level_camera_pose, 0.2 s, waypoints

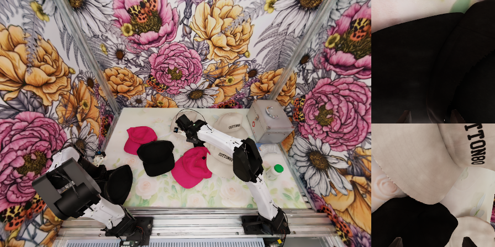R 60 704 512, 16 80 58, 21 -60 77, 56. L -416 734 247, 18 98 -6, 98 -18 6, 38. Camera 795, 0 76 64, 100 0 0
R515676378516580558521440577056 L396684312518598494598482506038

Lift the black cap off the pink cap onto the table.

R514676378515579559522439576056 L398686311524597494597476506039
